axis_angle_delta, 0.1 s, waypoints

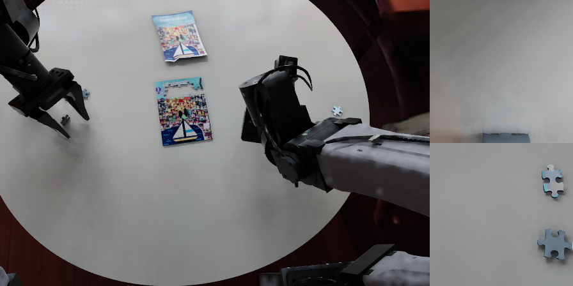R 317 -159 31, 66 -13 -74, -21 -98 -2, 41. L 328 212 20, -38 -35 -86, 76 -64 -8, 47. Camera 49 -6 545, 38 -8 -92, -9 -99 5

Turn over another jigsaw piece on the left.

right position: 0.0 0.5 1.0; rotation: -0.17 -0.07 0.98 2.7; gripper: 4.2
left position: 0.2 0.2 0.0; rotation: -0.69 -0.32 -0.64 0.6; gripper: 0.6
